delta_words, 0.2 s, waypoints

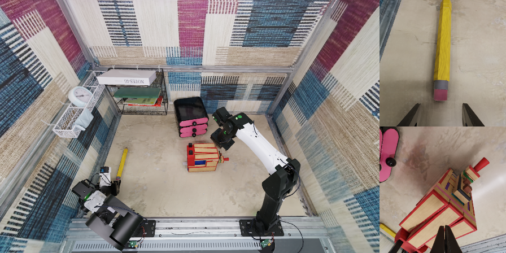R 146 709 444, -17 97 16, 68 24 -69, 3. L -399 867 308, 2 71 70, 100 -8 5, 47. Camera 911, 1 78 63, 100 -1 0

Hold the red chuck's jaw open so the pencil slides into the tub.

R right 0 tipaway 0 close 1 L left 3 up 1 away 17 tipaway 4 cw 3 tipleft 4 open 1
